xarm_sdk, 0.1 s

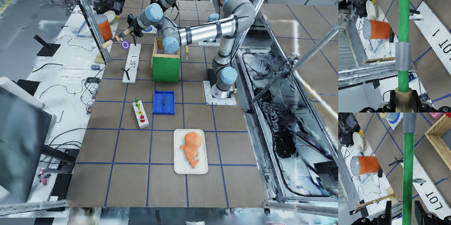R 560 33 442, 52 -48 -71, -56 44 -70, 32. L 697 191 431, 58 -53 -62, -49 38 -78, 24. Camera 455 1131 1014, -2 -48 -87, -100 -1 3
right.set_servo_cartesian([559.8, 32.6, 442.4, -135.1, -2.7, -130.5])
right.set_gripper_position(317)
left.set_servo_cartesian([696.6, 191.2, 431.1, -128.3, -1.8, -130.5])
left.set_gripper_position(242)

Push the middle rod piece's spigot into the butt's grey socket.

right.set_servo_cartesian([550.9, 40.4, 453.4, -135.1, -2.7, -130.5])
right.set_gripper_position(318)
left.set_servo_cartesian([696.4, 190.1, 431.1, -128.2, -1.9, -130.6])
left.set_gripper_position(0)
